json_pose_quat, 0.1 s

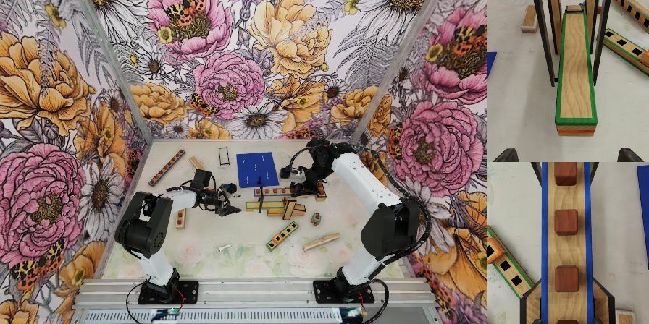R 306 -145 179, -1 48 -88, 100 1 -1, 31. L 305 66 87, 4 -90 -44, -100 -4 -3, 64. Camera -124 54 866, 64 -1 -77, -1 -100 1
{"right": {"position": [0.306, -0.145, 0.179], "rotation": [0.180, -0.683, -0.687, -0.172], "gripper": 0.031}, "left": {"position": [0.305, 0.066, 0.087], "rotation": [0.360, 0.606, -0.593, 0.389], "gripper": 0.064}}

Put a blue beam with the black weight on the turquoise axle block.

{"right": {"position": [0.304, -0.146, 0.179], "rotation": [0.183, -0.682, -0.686, -0.178], "gripper": 0.000}, "left": {"position": [0.300, 0.066, 0.099], "rotation": [0.378, 0.597, -0.589, 0.393]}}
